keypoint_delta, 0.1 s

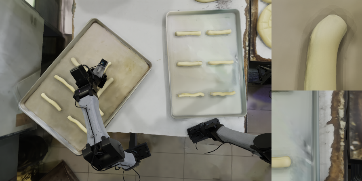R 650 651 146, -4 65 76, 100 2 4, 40. L -194 731 136, 12 83 54, 85 20 -49, 38. Camera 802, 0 100 5, 100 0 0

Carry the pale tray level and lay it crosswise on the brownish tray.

R500500500504500500496500500 L501498499503501497495499501
